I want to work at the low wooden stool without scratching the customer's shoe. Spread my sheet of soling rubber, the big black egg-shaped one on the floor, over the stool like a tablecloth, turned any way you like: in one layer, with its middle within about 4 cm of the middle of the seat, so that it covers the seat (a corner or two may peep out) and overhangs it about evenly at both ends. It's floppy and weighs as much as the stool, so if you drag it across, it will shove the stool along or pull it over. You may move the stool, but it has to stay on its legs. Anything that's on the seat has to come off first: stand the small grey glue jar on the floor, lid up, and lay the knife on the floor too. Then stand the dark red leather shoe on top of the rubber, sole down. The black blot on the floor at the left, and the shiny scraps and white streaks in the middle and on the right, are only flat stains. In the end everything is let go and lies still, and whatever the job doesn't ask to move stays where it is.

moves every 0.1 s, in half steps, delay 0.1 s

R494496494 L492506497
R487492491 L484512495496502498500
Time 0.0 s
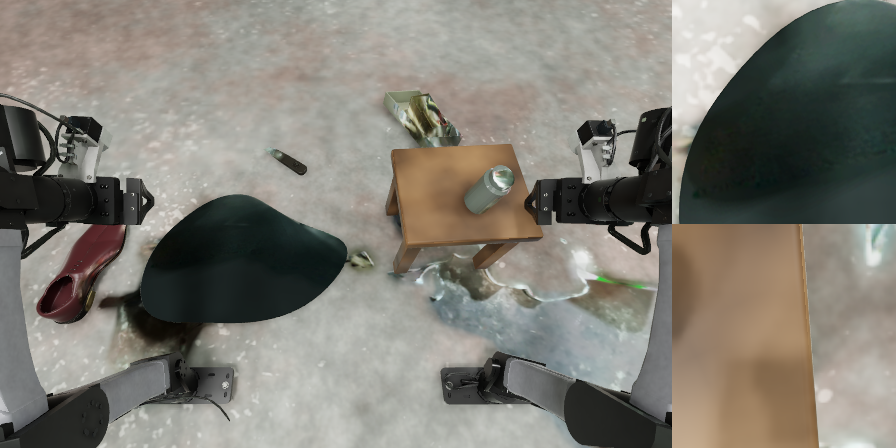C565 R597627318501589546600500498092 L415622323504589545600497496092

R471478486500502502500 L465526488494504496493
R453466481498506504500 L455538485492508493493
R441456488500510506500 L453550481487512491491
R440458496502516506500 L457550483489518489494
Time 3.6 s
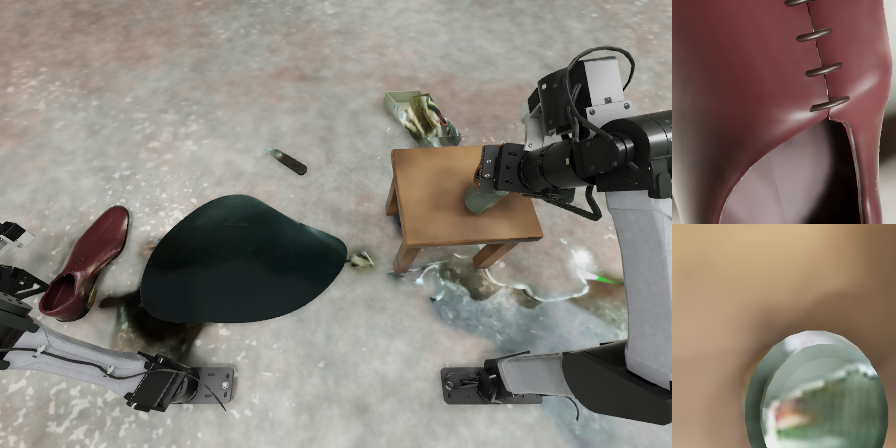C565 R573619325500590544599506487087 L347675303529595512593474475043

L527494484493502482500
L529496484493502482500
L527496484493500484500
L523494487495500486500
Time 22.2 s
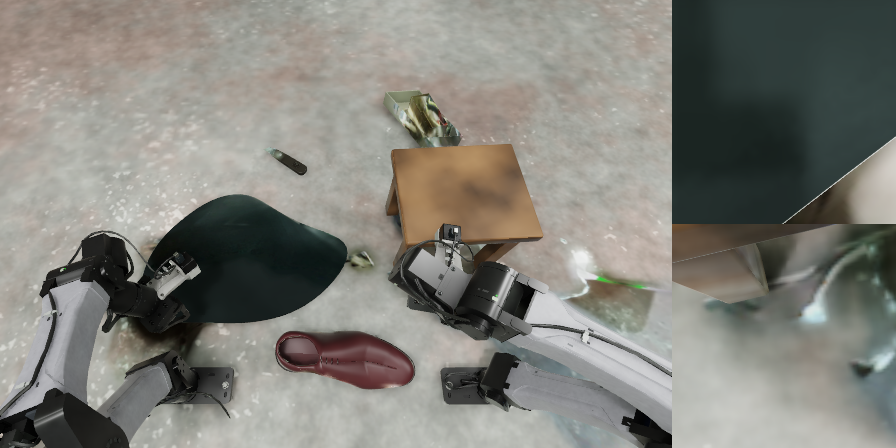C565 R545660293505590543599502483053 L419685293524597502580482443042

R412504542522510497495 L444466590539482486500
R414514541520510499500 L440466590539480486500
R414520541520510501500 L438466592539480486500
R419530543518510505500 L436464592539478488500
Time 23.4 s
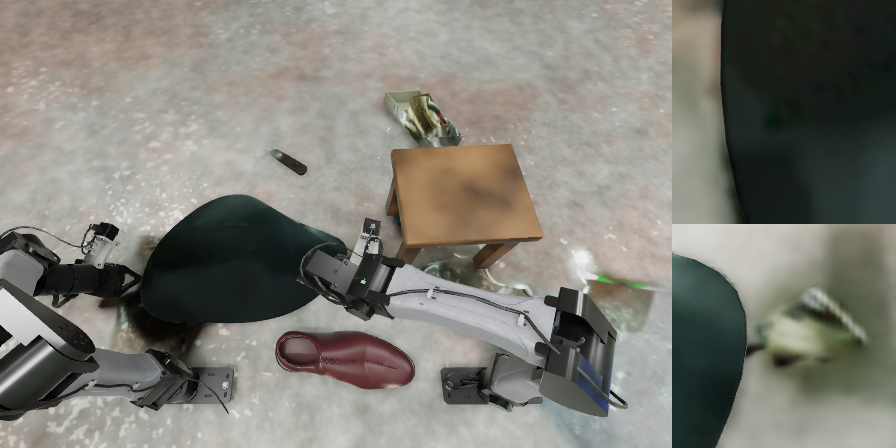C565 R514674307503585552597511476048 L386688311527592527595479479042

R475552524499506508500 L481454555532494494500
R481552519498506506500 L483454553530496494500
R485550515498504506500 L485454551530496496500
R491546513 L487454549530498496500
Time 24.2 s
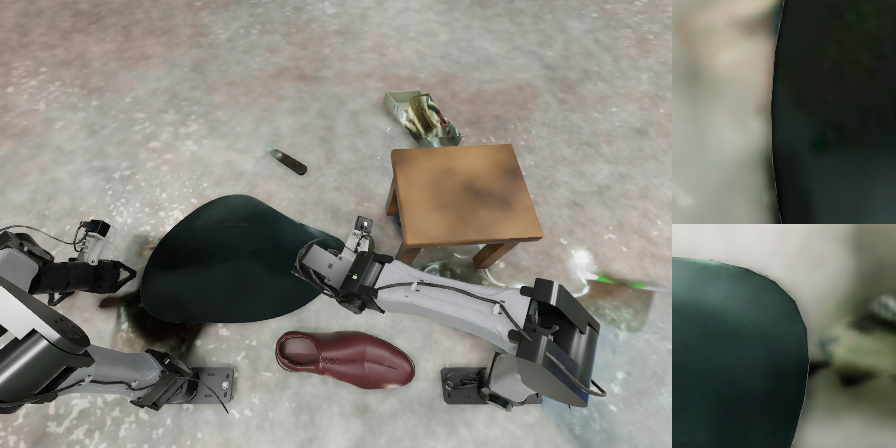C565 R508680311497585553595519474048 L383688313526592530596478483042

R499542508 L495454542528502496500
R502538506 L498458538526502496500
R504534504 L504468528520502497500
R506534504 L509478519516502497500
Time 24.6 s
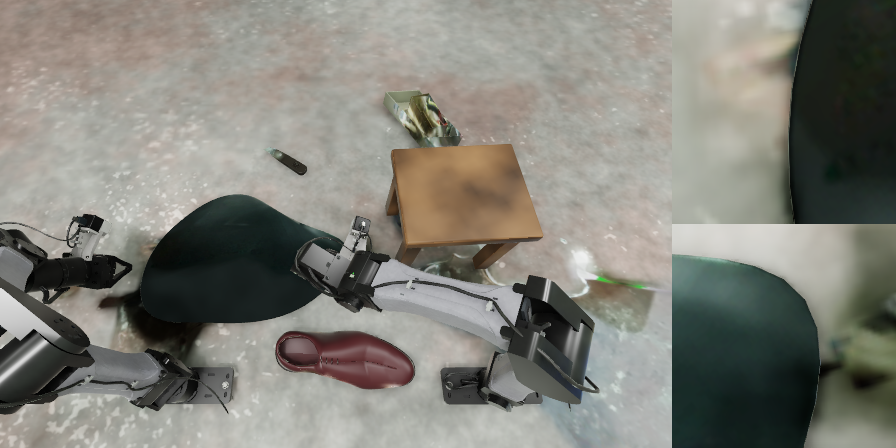C565 R507681311497585552595520474048 L381684317527589537596478482042

R506534504 L507482514512502499500
R506534504 L502486508508502499500
R506530502 L502492504
R502518502
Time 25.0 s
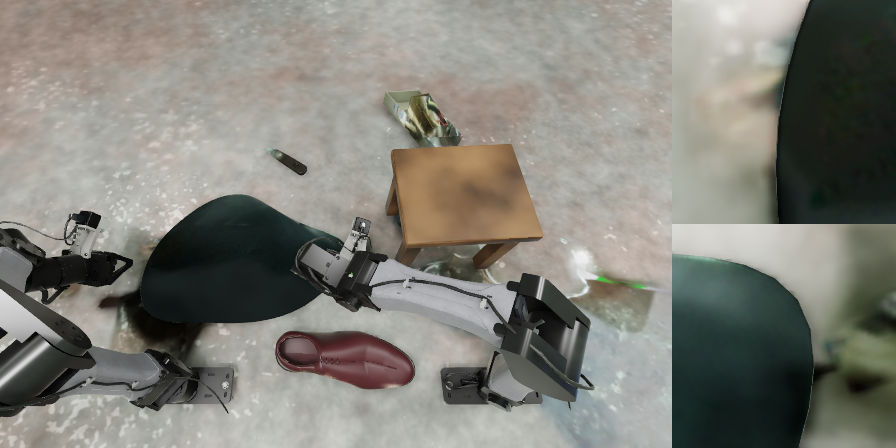C565 R508684311499586551595517473048 L382682318529587541596478481042

R500506502
R498500502
hold
hold
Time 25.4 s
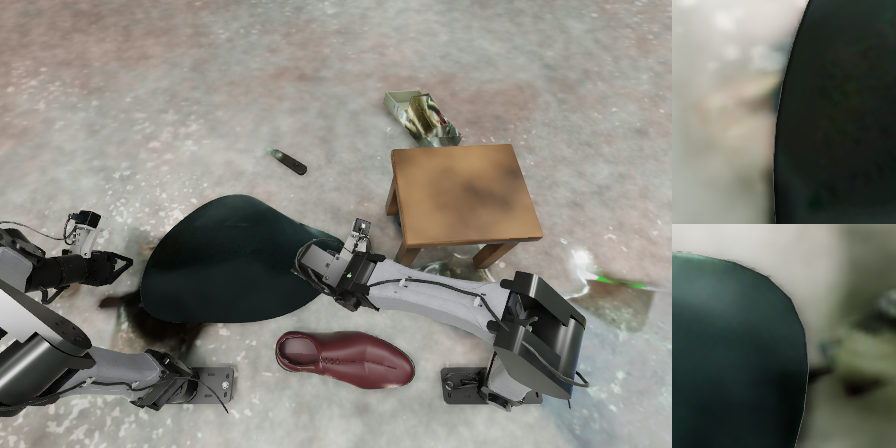C565 R508685312499586551594518473048 L383682318529587541595477481042

hold
R500508506 L502508504
R501516512 L506516508
R502538526 L515538519
R500550534 L526556524
R498542528 L529558518494498496500
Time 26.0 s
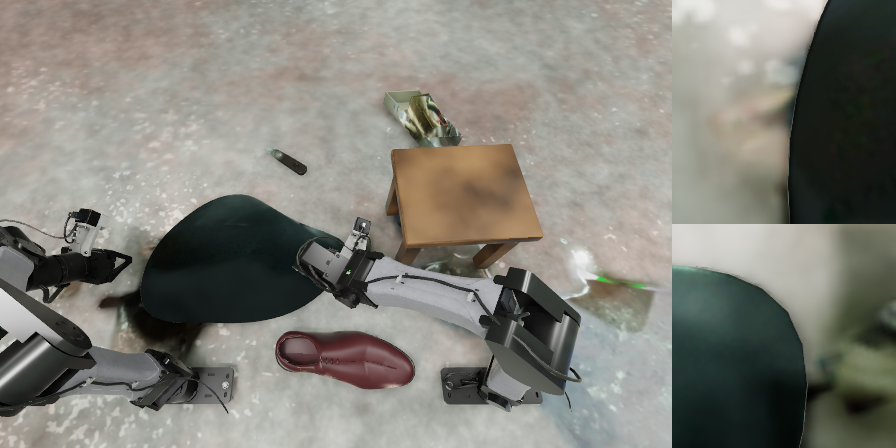C565 R509690315500586551594517470048 L383683321527586543596481478042

R492534525502494502500 L525562514492496495500
R487526523502492504500 L517564513492494495500
R489528523502494504500 L519568509490494495500
R493526520502494500500 L518564505490496495500
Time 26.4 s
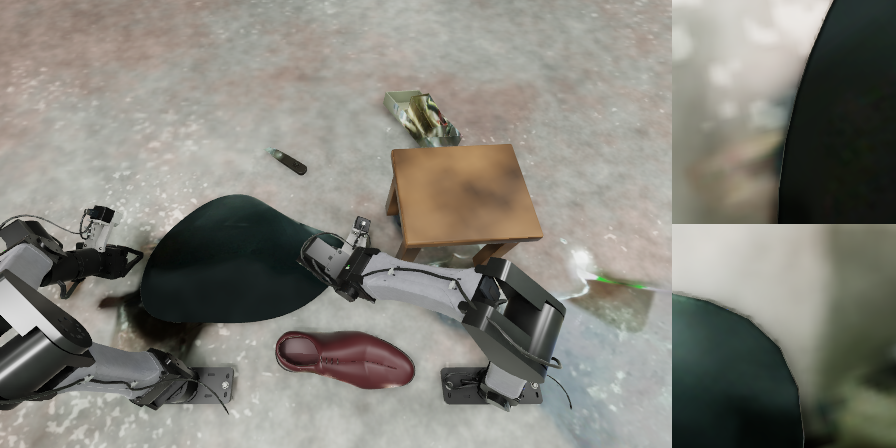C565 R509696319500586551594518470048 L386688325527586544596481478042

R493522514502494500500 L514556501490496497500
R491516513502494500500 L512552499490496497500
R493514512 L514552497488496495500
R495514510 L516552495488496495500
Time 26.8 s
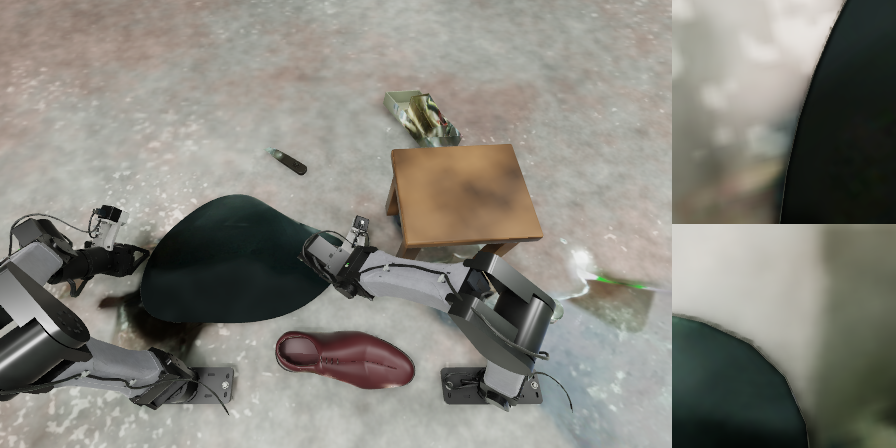C565 R508699321499586551594519471048 L386691327527585545596482478042

R497512510 L515552491488496495500
R497510508 L515550491488496495500
R496508506500494500488 L515546487488496495494
R498506502500494498488 L515542487486496495494
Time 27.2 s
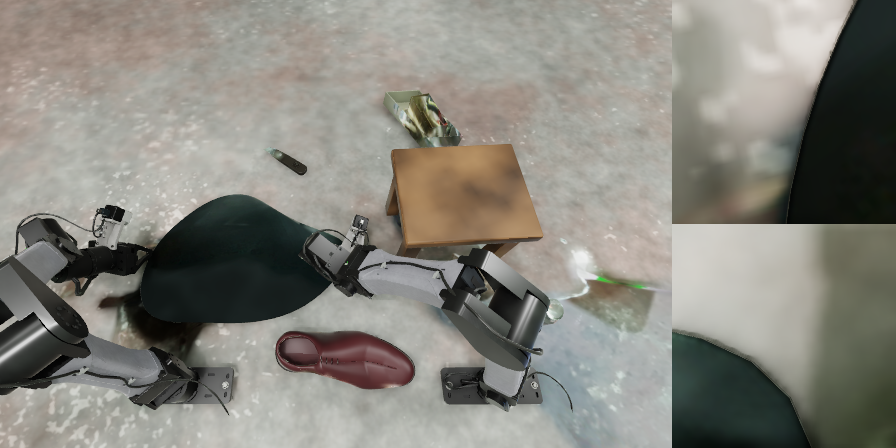C565 R508701322499586551594519471043 L386693328527585545596482478040

R498504500500494498483 L515540483486496495486
R498504500500496498489 L515540483486496495489
R498504500500496498486 L513540483486496495487
R498504500500496498491 L513540483486496495492
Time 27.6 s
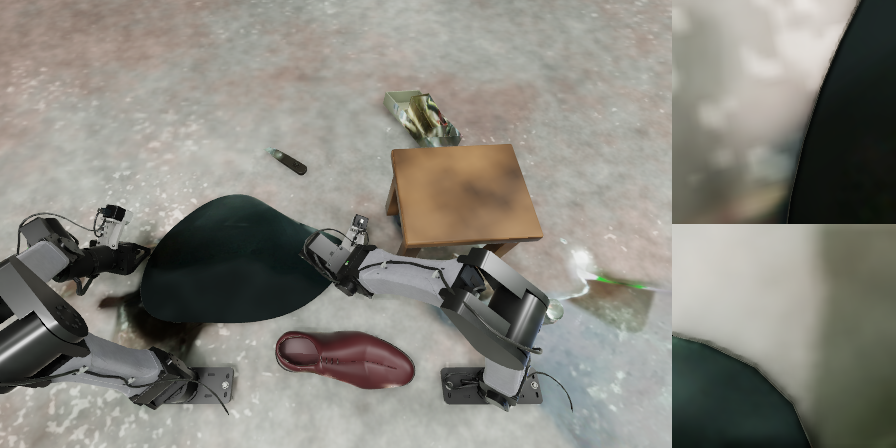C565 R508701322498586551594519471023 L387694328527585545596481479023

R498502500500496498490 L511536483488496497490
R496502500500496500494 L505522490492498499494
R494500500500498502493 L500508496496498500494
R494500500500498502494 L500504498
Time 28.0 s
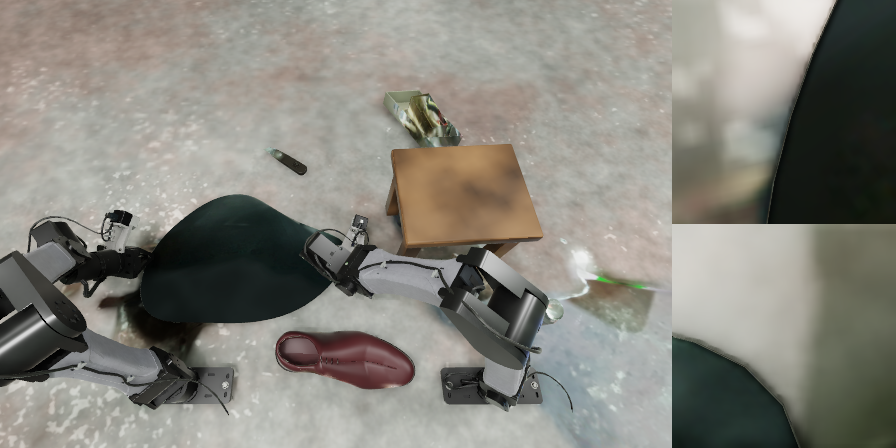C565 R509701322499586551594517472016 L388698327528587541596478481012

R494502500500498502492 L502502498500500500495
R494502500
R494502500500498502485 L502502498500502500490
R494502500 L502500498500502500490
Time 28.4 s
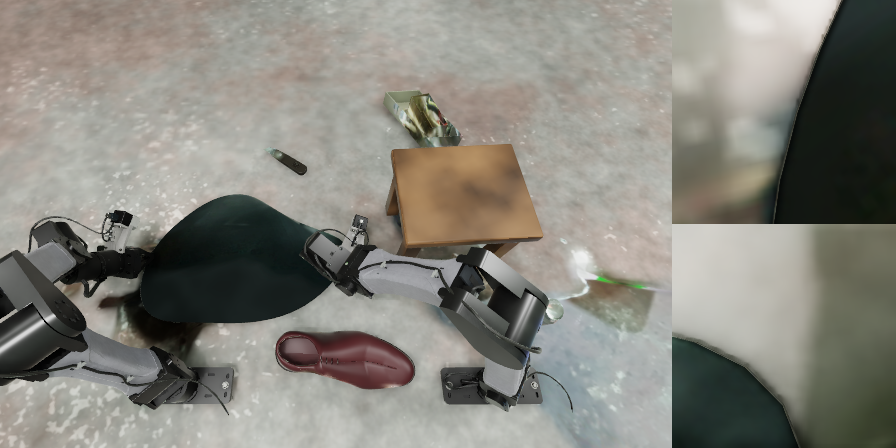C565 R509701322499586551594517472015 L388698327527587541596479481010

R494502500 L502500498500500500491
R494502500
R494502500
R494502500
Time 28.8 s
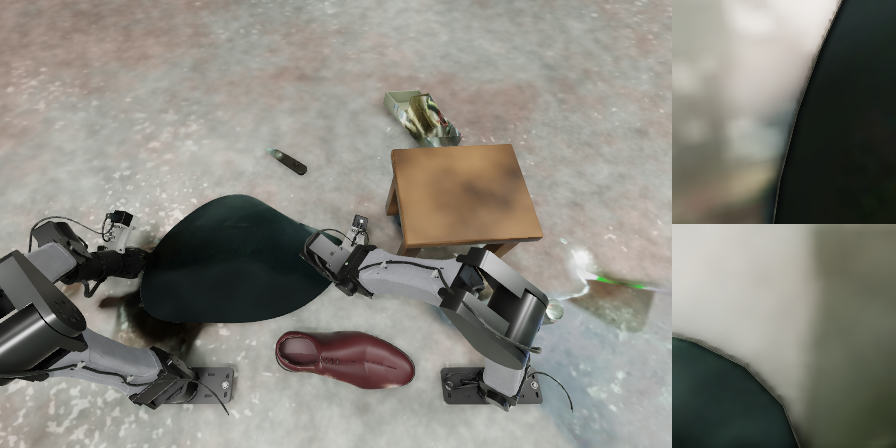C565 R509701322499586551594517472015 L388698327527587541596479481010

R494502500
R496502500
R494502500
R494502500
R494502500
R494502500
R494502500
R494502500
R494502500
R496484500 L504480500
R498466500 L508462501
R500422502500498498490 L516420501500500502491
R504378502 L524382500500500502491
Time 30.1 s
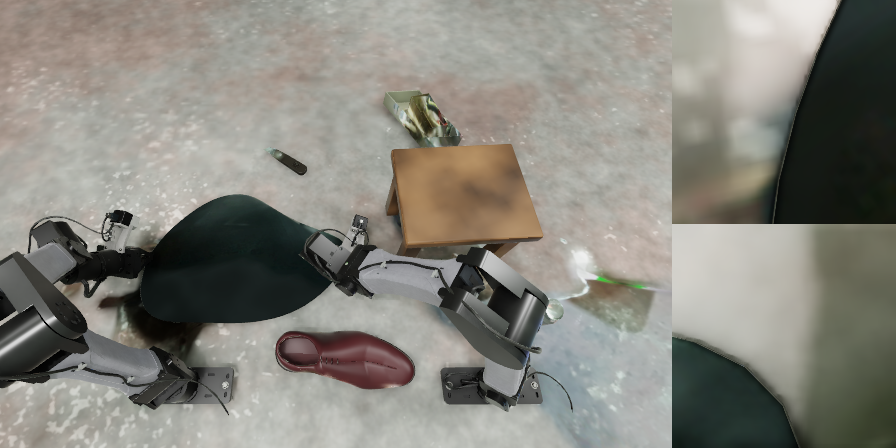C565 R509701322499586551594517472015 L388697327526587541596481481010

R508334501500498496490 L532354500500500502491
R508346499 L530388502
R514320499504498500490 L530380502
R516350499 L516414507
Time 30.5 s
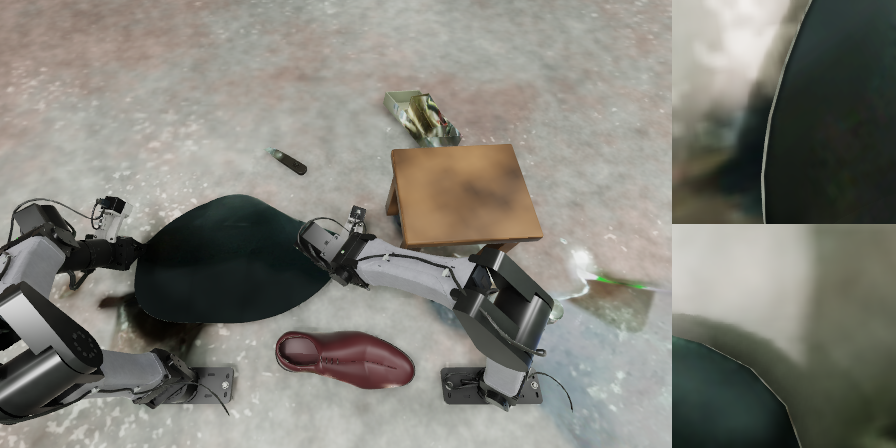C565 R508691322503588548595512472016 L393681325525589538597480483010

R522326499 L517382515508502505491
R524350496506500502490 L505398520515504509491
R530322498508502501490 L506366524519504515491
R538348498508504499490 L496388524521504517491
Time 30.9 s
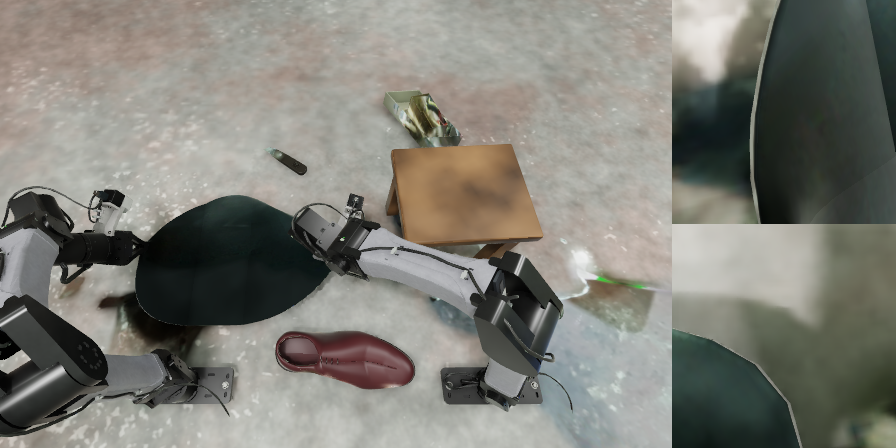C565 R506679323500589546596513474011 L397672324528590534596475485010

R548332501510504495490 L504364526521504517491
R562364494507506490490 L496388524521502517491
R578340493507506486490 L502360526521502521491
R586366491507508484490 L494382528525502520491
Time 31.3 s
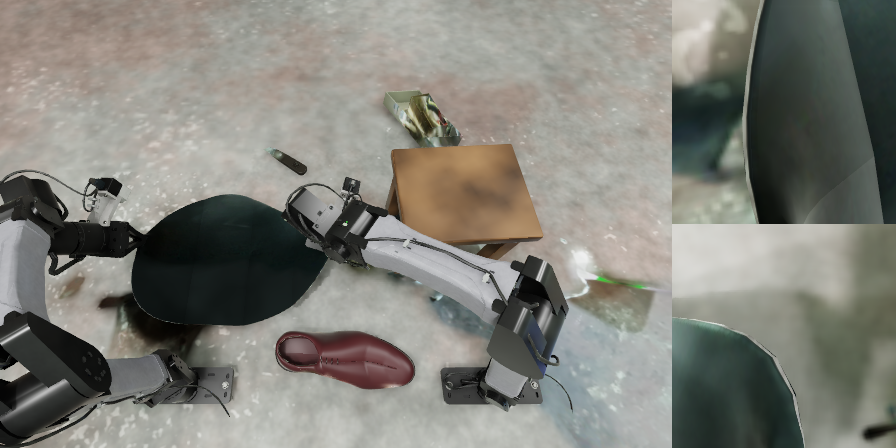C565 R503667324495589546596518477010 L402663324530590531595474484010

R586382493509510483490 L484398529527500520491
R598364496511512481490 L488378533529498522491
R596370498511512483490 L484386535529498522491
R590378502513512485490 L476394540531498522491
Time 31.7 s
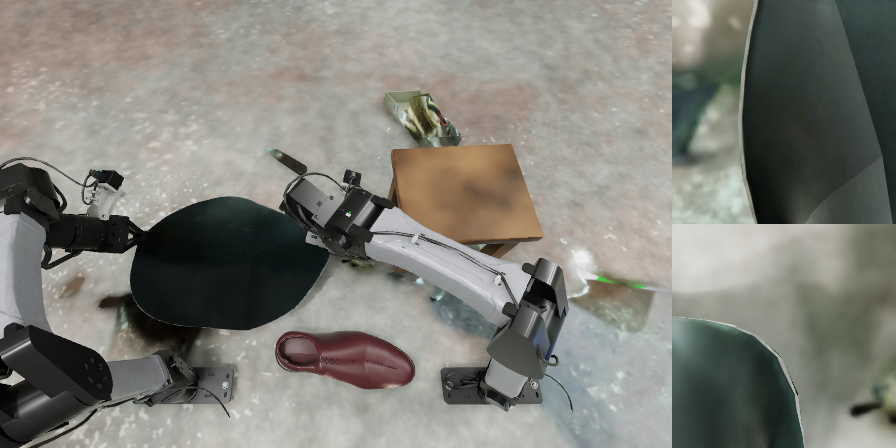C565 R503658323495590544596517478010 L406655323530591528595475482010

R604366503513514481490 L484376539533496522491
R600378498513512481490 L484390533531494520491
R596386498513512481490 L480400533531494520491
R610380499513514479490 L492384535531494522491
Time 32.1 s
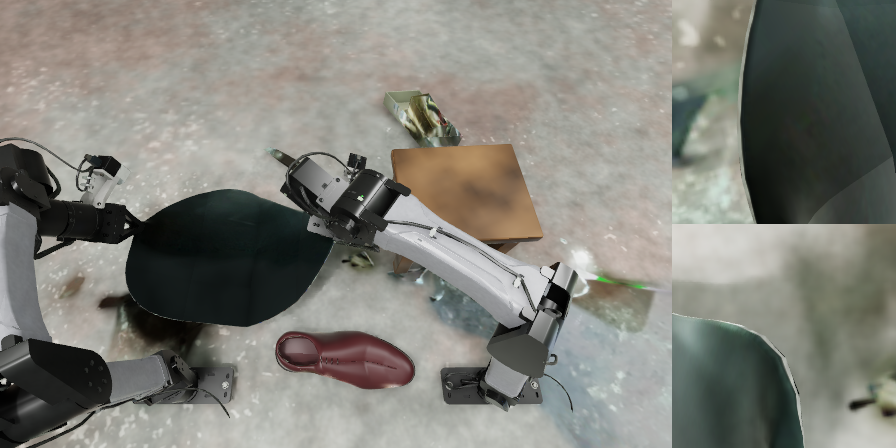C565 R505650324494589545596518478010 L408647324529591530595477480010

R606392495513514477490 L490394533529494520491
R602398498515514479491 L484402535531494520491
R614386499515514477490 L492388535531492520491
R608400495513514477490 L490402531527492518491
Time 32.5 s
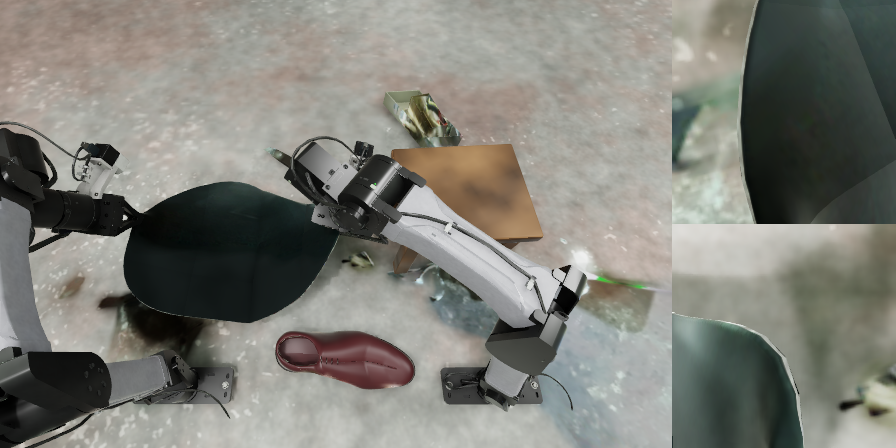C565 R508643324495589545596516478010 L412640324528591530595478480010

R618380499523514477491 L500384534529492520491
R614404497523516477491 L488414535527490516491
R620396496528516474491 L496410534525490516491
R612398497527516476491 L486426533523490517491
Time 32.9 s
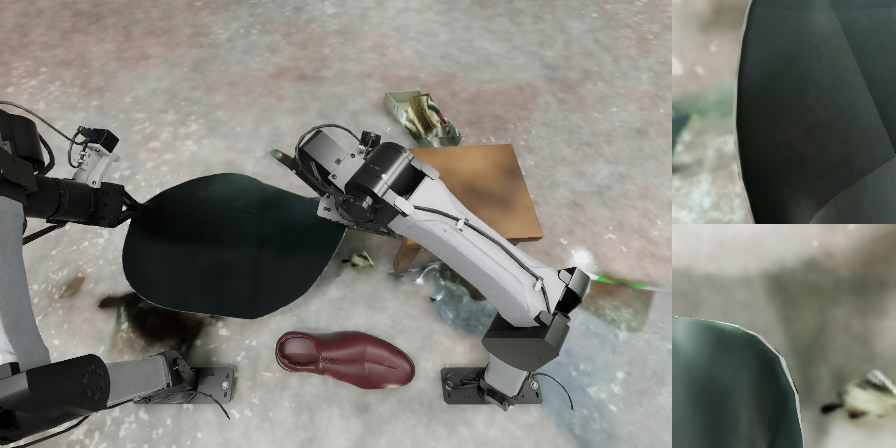C565 R511638324497589546597514478010 L416631324526591532596480479010

R606398497527516480491 L480434533525490516491
R620384500535516480491 L490426533527490516491
R616396501533516480491 L486430533527490516491
R614398499531518480491 L482432533527492516491
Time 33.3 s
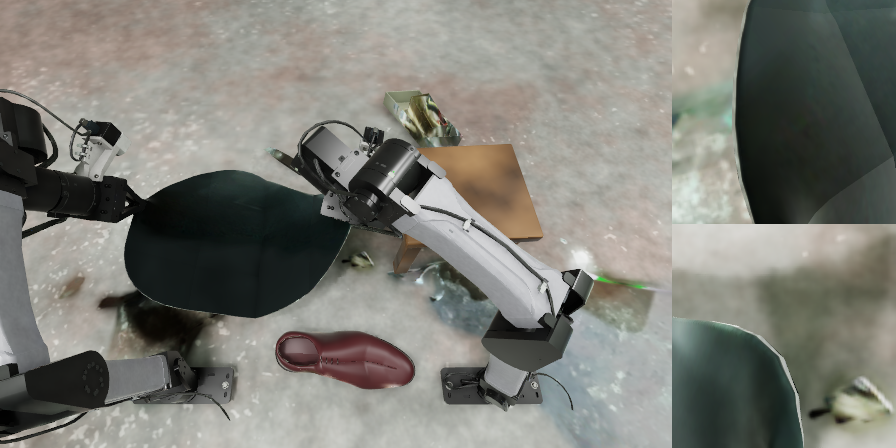C565 R512635324499588548597513480010 L419628325525592531596481479010

R612398497531518482491 L474444532527492514491
R608400495529518484491 L470452530525492514491
R608400495529518484491 L470452530525492514491
R608400495529518486491 L470452532527492514491
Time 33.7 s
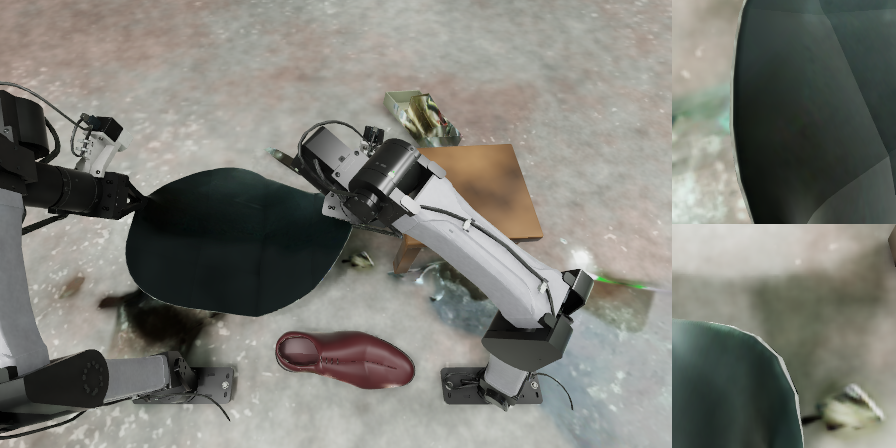C565 R513635325500587549597511480010 L420626325525591532596481479010

R606404495527518486491 L470456530525492514491
R618394497533518482491 L492444531523494513491
R628398500533518478491 L516436529521494513491
R629410506532516474491 L540432528519494511491
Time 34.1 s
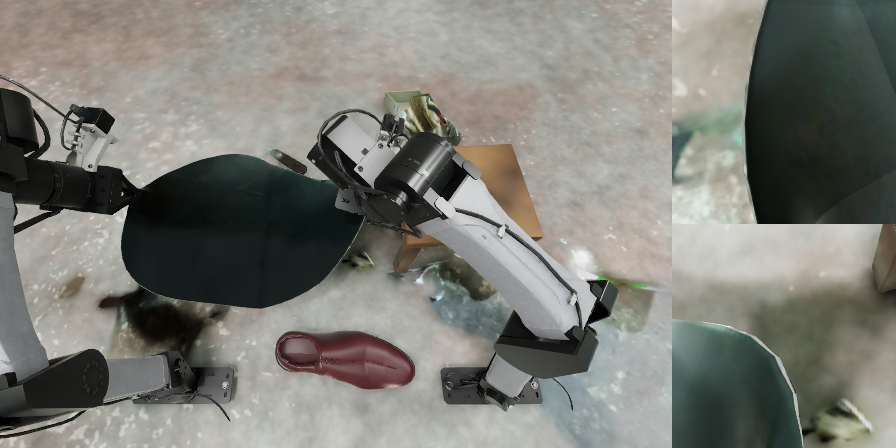C565 R521623324499583556596516478010 L421618327522589540597487478010

R629424508526514470491 L553446521512492505491
R627434508524510470491 L553458515508488503491
R625438510522510471491 L551466513508488503491
R625438510520510473491 L551466513510486505491
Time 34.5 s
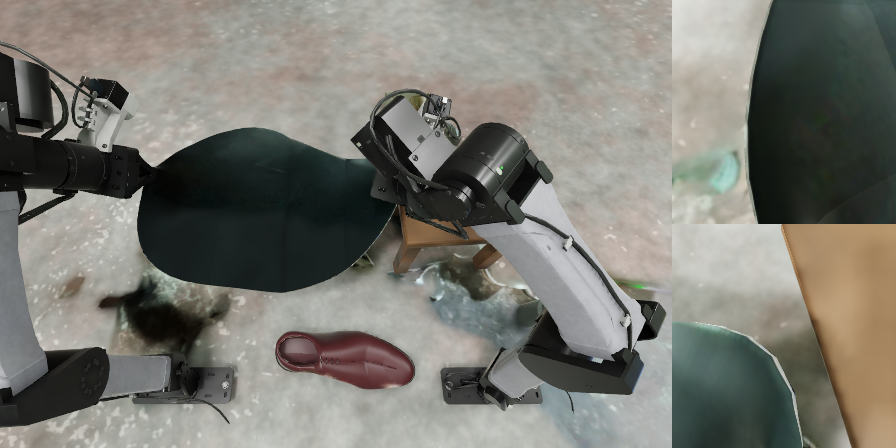C565 R534614325502578562596515477010 L434609329523586545596487475010

R625444510518510473491 L551466515512486505491
R621448514514510473491 L549464517514484507491
R617450515514510475491 L549468519514484507491
R613446513517508479491 L547470519516482507491
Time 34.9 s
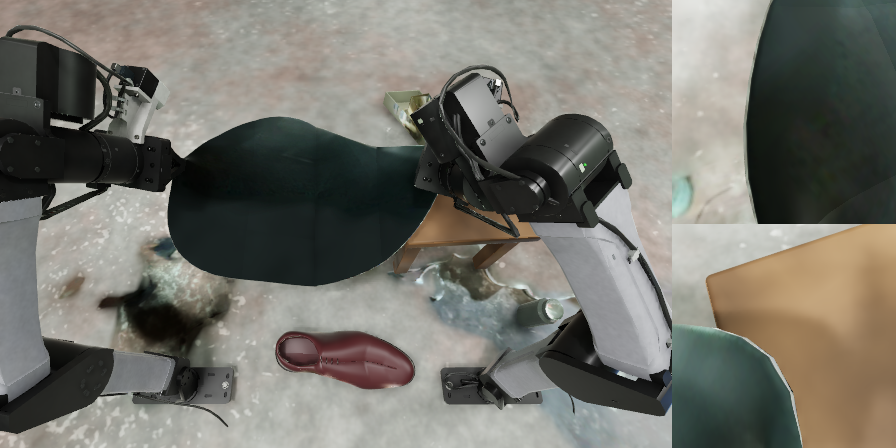C565 R549608326508577563597510476010 L448604329525584548595486474010

R611446511517506481491 L547474521514482507491
R611444511517506483491 L548474523514482507491
R611448513515506483491 L548478525516482507491
R607452515513506483491 L546486523514480507491
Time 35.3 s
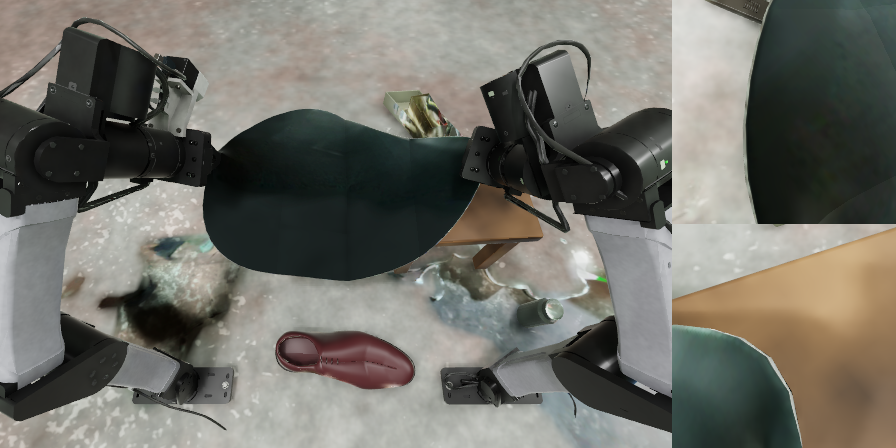C565 R564604326510576564597508475010 L462601330527582550595485472010

R601458516511504483491 L543492521514480507491
R599458518511504485491 L546492523514480505491
R600456522513502485491 L546492525516478503491
R600456522515502485491 L546490527520478503491
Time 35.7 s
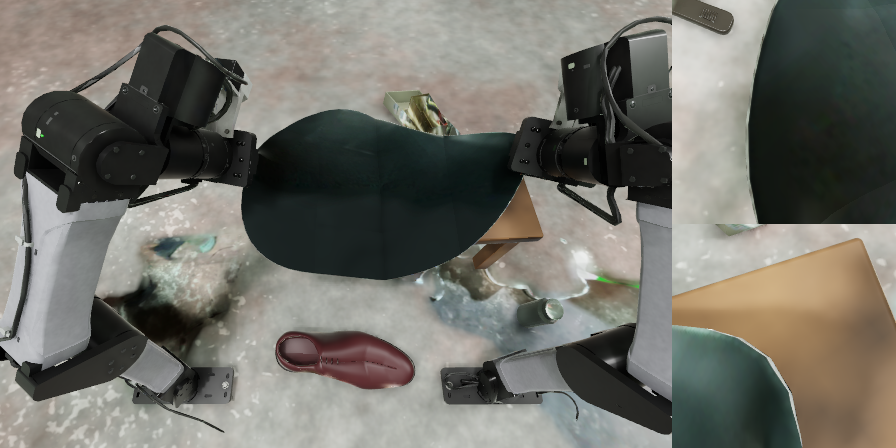C565 R578601327511577563597505476010 L476603330528582550595484472010

R602464522513504483491 L548490527520478501491
R600468524511504483491 L546492527522478501491
R598468526513502483491 L546492529522478501491
R596468530511502483491 L546490531524478500491
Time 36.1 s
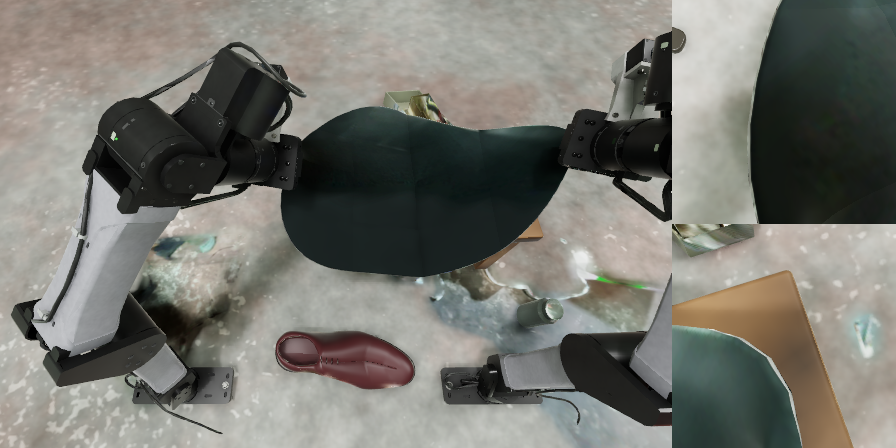C565 R592597326514575564597503475010 L490605330531580552594482472010

R598478536509502483491 L546494533524476500491
R599482540509500483491 L546494535524474500491
R599496540507500486491 L544494531526476498491
R597496544509500485491 L542492533528474498491
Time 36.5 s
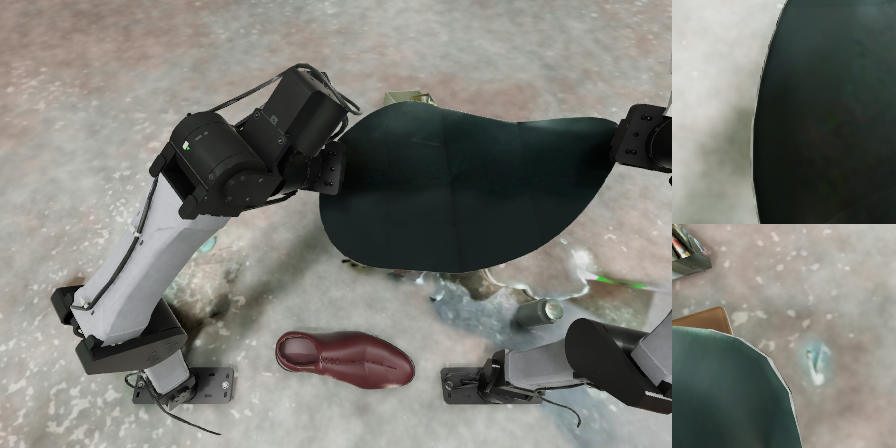C565 R606595325518573566596500473010 L504608331533577555594481471010

R585506551507498490491 L530496536526474498491
R578518557503496492491 L521506541522472503491
R562536564496494494491 L505522546512472505491
R550552567490494497491 L491530545506474506491
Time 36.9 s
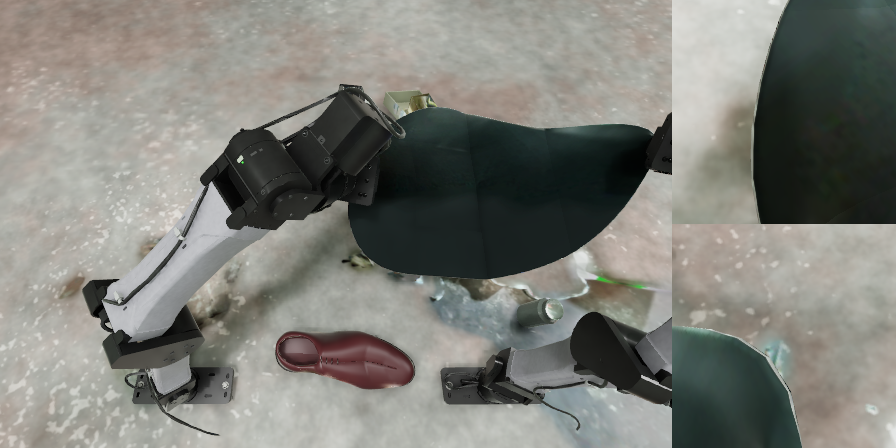C565 R616597323520575563596498472010 L514613330534577555593481470010

R538562564486496499491 L479534541502476506491
R534568558484496499491 L472534536496478504491
R535576554480496503491 L470538536494478502491
R535590550475496510491 L472544534490482503491
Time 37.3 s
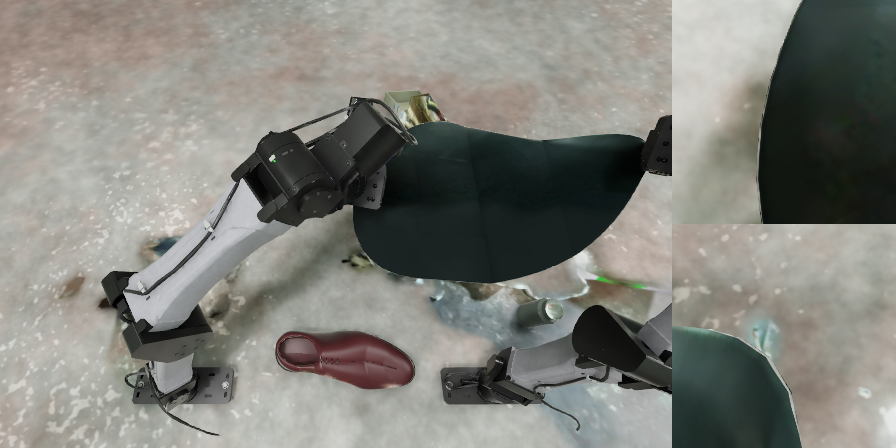C565 R619603326520579557596497471010 L515619332530580551594482472010

R537604550475494518491 L472552536486482505491
R537616546477492521491 L474548532486484503491
R533618548485490523491 L476554532486486503491
R525616553495484522491 L476564532484486507491
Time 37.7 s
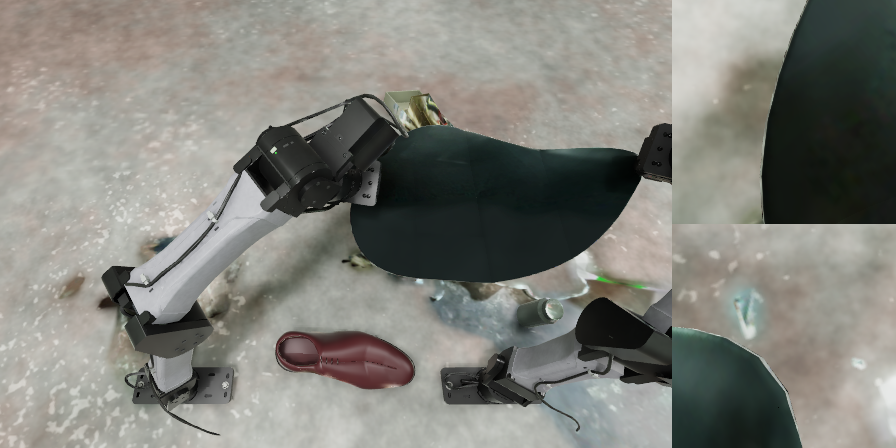C565 R626615327516587547594501465010 L513625334530584545594480474010

R514608555503480522491 L478568531486488507491
R502588558513478519491 L482562529490488505491
R492556559519476513491 L482556529492490506491
R486538561525474510491 L486540529498490502491
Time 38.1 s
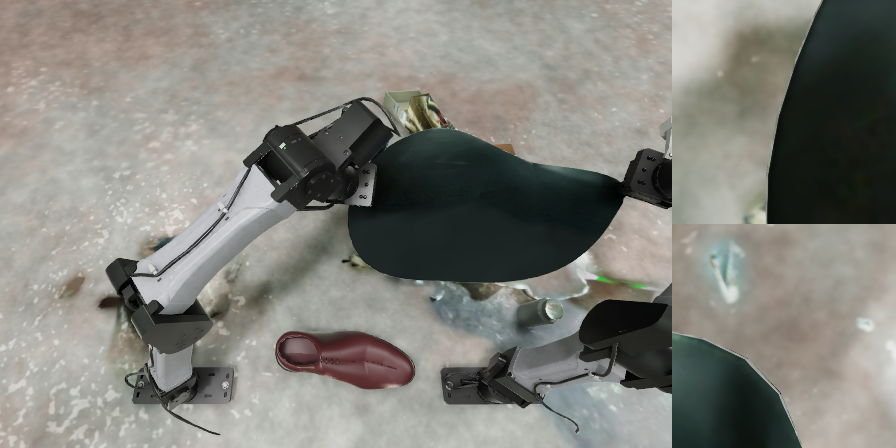C565 R631631326509591540592508461010 L512633335528588538595480477010

R484536565525474510491 L488528529502492500491
R484542567523474513491 L490532529504492502491
R484542569523474513491 L492524529506492498491
R482538569523474513491 L492516529508490496491
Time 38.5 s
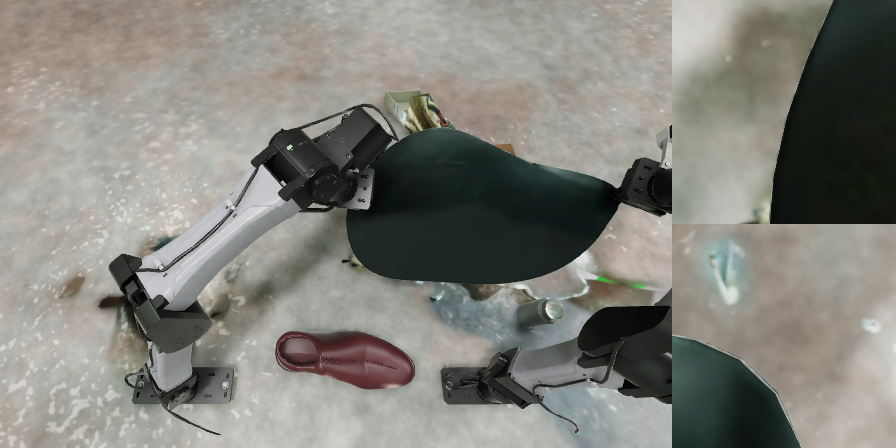C565 R632635326507591541591510461010 L512637335526589537596481477010

R478530570523474511491 L492514529506490496491
R476524572525472510491 L492516531506490498491
R476524572525474510491 L494518530506490498491
R476526572527474512491 L494520530506490498491
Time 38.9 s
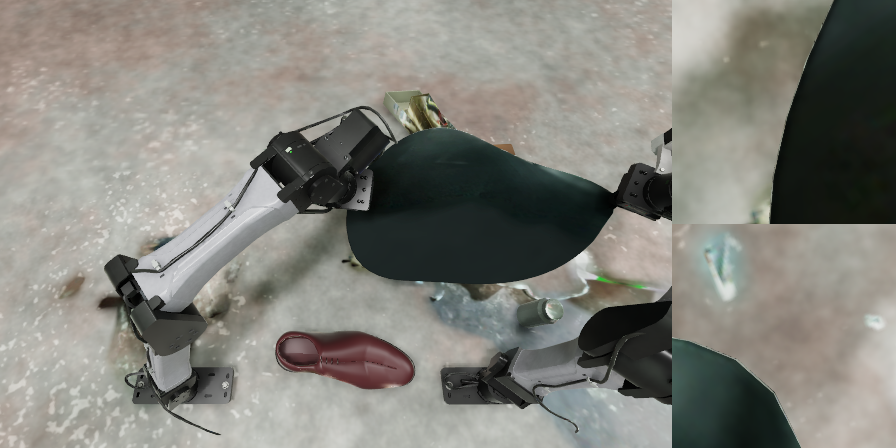C565 R633639326506591540591512461010 L512638335527589537595480477010

R476526572527474510491 L494520532506490498491
R476520572527474510491 L494518530506490498491
R476512570527474508491 L494516530506490498491
R476510570527474508491 L494514530506490498491
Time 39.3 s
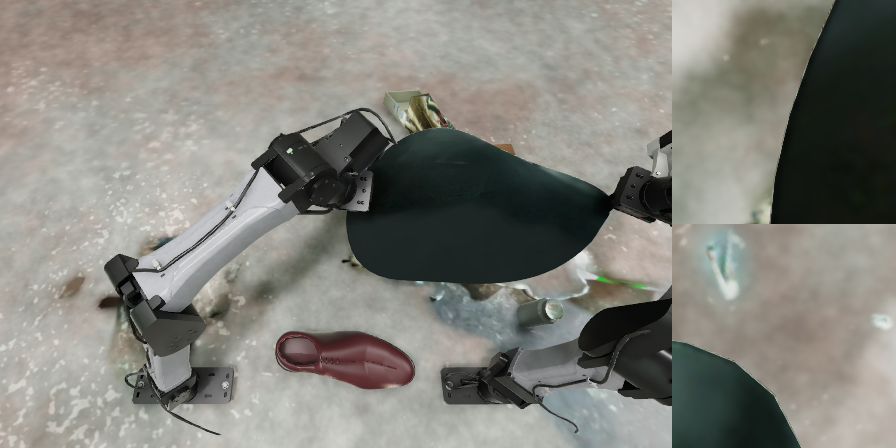C565 R633641326504591541591513461010 L512639335527589536595480477010

R476510570526474506491 L494514530508490498491
R476510570524474506491 L494514530508490498491
R478510570524474506491 L494514532508490498491
R480506567524476506491 L494508530508490498491
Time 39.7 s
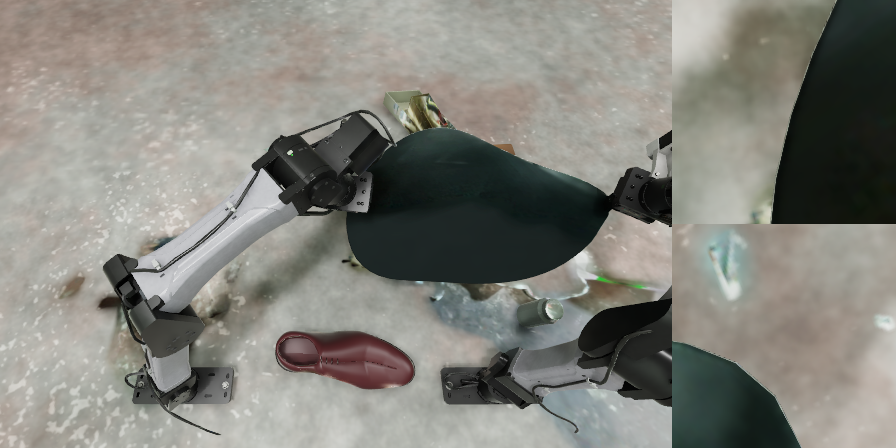C565 R633642326503591541591514461010 L512640335527589536595480477010

R480500565524476504491 L494502530508490498491
R482496563524478504491 L494498530508492498491
R483494555522480505491 L494498530510492497491
R483494545518482507491 L494496532510494499491
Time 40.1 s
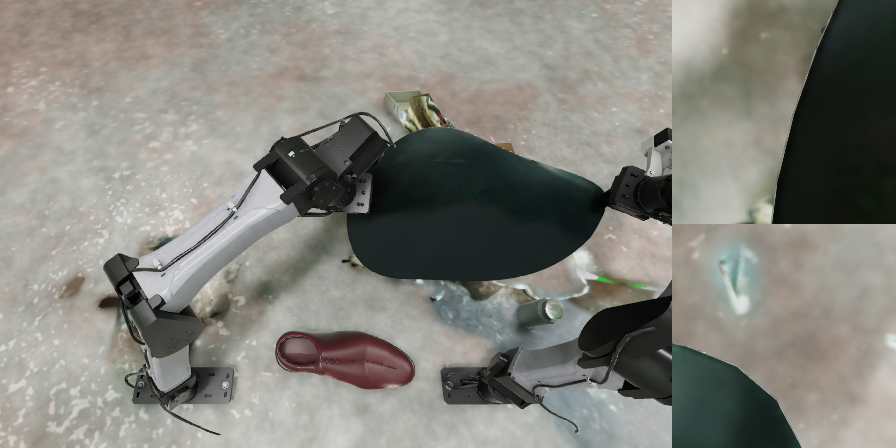C565 R633643330502589545592515465010 L512641335528589535596478481010

R482494533514486507491 L494498532512496501491
R483492521510488505491 L492498531512500503491
R483490513508490505491 L492498531512500505491
R483494509504492506491 L492498531512502505491
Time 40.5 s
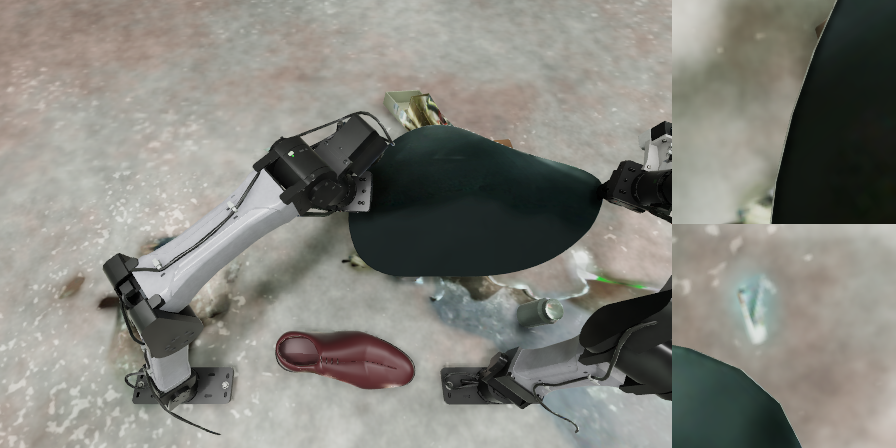C565 R633642334500587550594517470010 L512641335528589535596476483010

R482496503502494506491 L490498531512502505491
R484498499500496506491 L492498529512502507491
R484498499500496506491 L492498529512502507491
R484500497498498506491 L492498529512502507491
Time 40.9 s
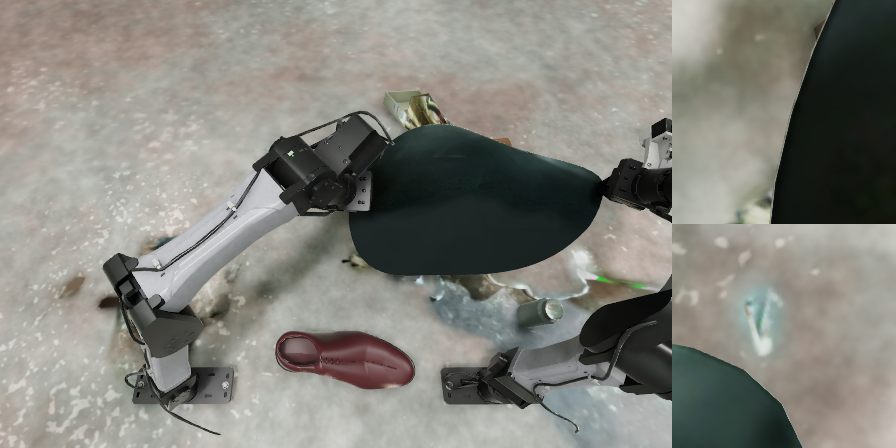C565 R633642335500586552594518471010 L512641336529589536596476483010

R486500495498498506491 L492498529512502507491
R486500495496498506491 L492500529512502507491
R486502495496498506491 L492498529512502507491
R486500495496500506491 L492498529512502507491
R486500493496500506491 L492500529512502507491
R486500493496500506491 L492498529512502507491
R486500493496500506491 L492498529512502507491
R488506495499500510491 L492504525512502501491
R490510495499500516491 L491508523510502495491
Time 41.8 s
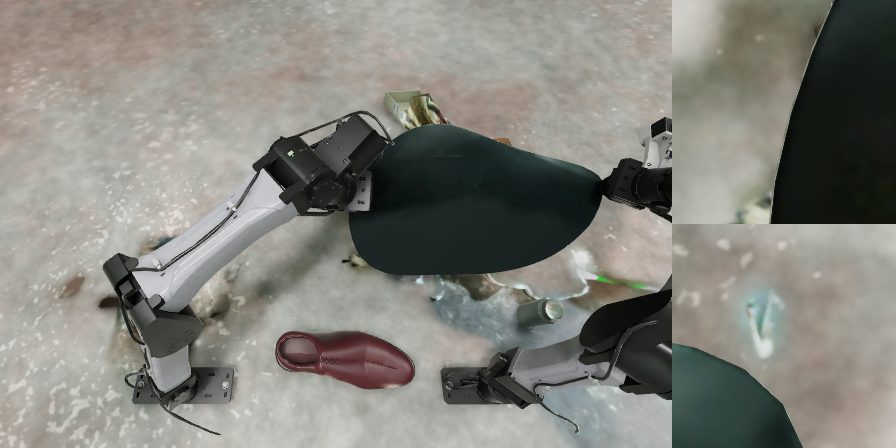C565 R633642335499585552594518472010 L512641336529589536596476483010

R494524496504500530491 L493520516507502484491
R498538496507500542491 L495526510504502472491
R496548496507500550491 L497532508504502464491
R496560492505502554491 L499542508500502464491
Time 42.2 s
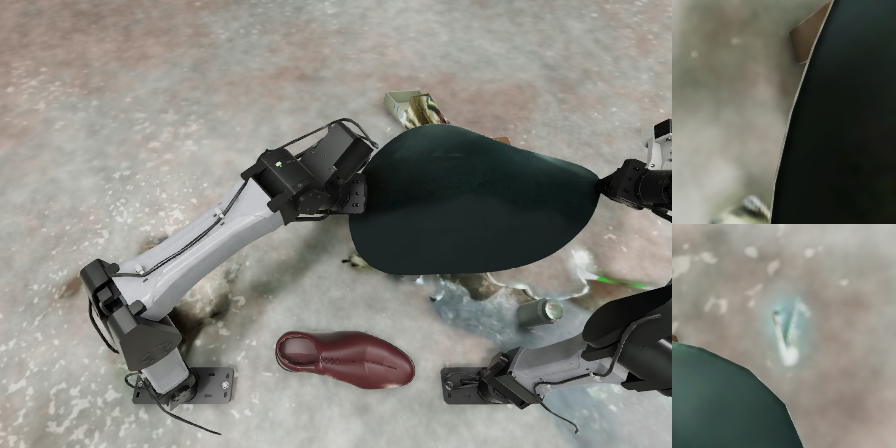C565 R633643337487581558592531477010 L511643335542583537591460485010

R493572490502504556491 L502554508496504464491
R491578489500506558491 L504560508494504464491
R491578483498508558491 L508564507489504461491
R496564476498512556491 L512566505485504459491
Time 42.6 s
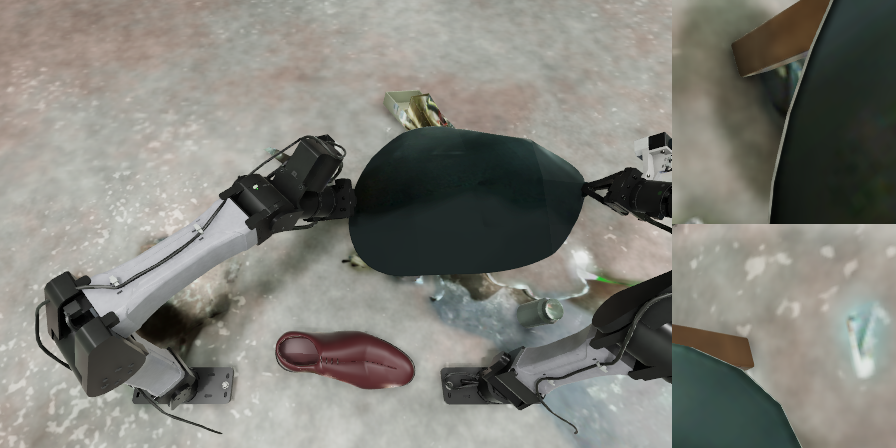C565 R630650339467572561584552484010 L511647336558573537581444483010

R500554474497514552491 L516566503483502459491
R504552474495516546491 L518562499481500459491
R512546471490518537491 L516554497480498467491
R516546469486518531491 L518552493478498471491
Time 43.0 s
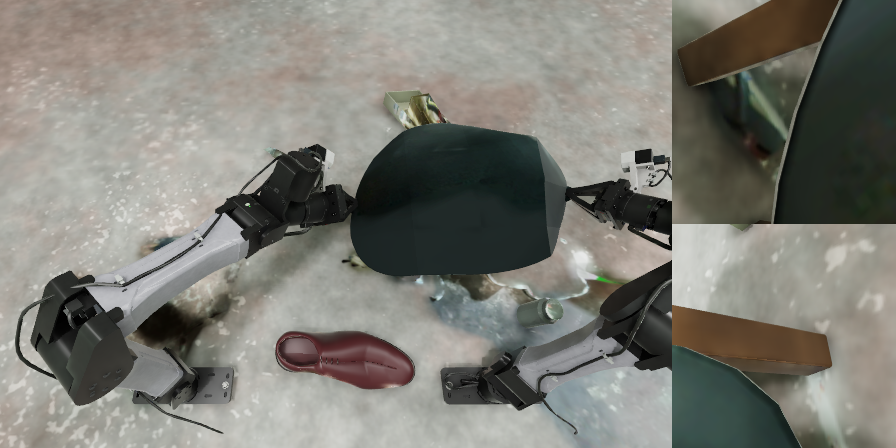C565 R626656340447554566567574493010 L512653337574558535566427481010

R518544467482518529491 L518550493476498475491
R518548467480518527491 L519550491477498477491
R518550465480516527491 L519550491475498478491
R520546465477516521491 L519550491475498484491
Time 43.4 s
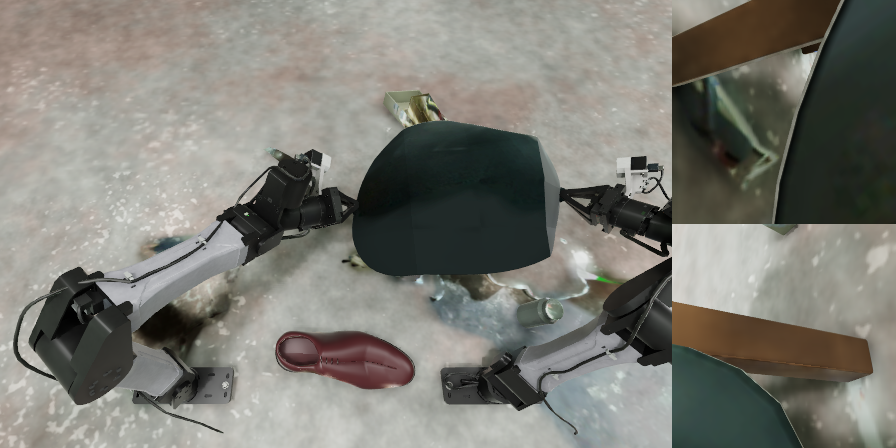C565 R624657340442545568558581496010 L512655338580550534558420481010

R520548465477516519491 L521550489475500484491
R520548465475516520491 L523554489473500484491
R522546465475516516491 L521552489473500486491
R524544464473514512491 L519550487473500490491
